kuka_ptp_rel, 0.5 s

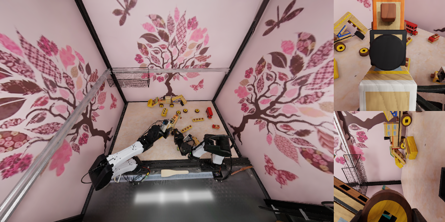R joints 73 104 24 76 57 95, 237 -15 130, 96 27 -4, -5 2 -100, 51. L joints -46 58 31 10 0 -1, 247 43 205, 65 -69 -31, -72 -69 1, 31. Camera -140 80 871, 64 -3 -77, -4 -100 0

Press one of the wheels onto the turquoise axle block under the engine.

R: PTP_REL {A1 -0.70, A2 0.16, A3 0.32, A4 0.05, A5 -0.73, A6 -0.35}
R: GRIP(10.2)
L: PTP_REL {A1 -0.33, A2 0.00, A3 0.13, A4 -0.09, A5 -0.32, A6 -0.11}
L: GRIP(0.0)
